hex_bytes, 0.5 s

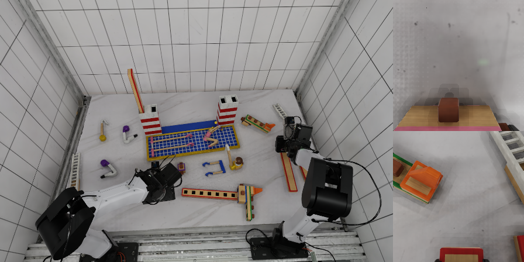R 381 882 538, 0 71 70, 100 -1 1, 31. L -145 909 301, -5 97 26, 99 1 16, 74. Camera 933, 0 83 55, 100 0 0

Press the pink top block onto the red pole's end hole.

800800800800800800FFF85D7F268D800808806A4B
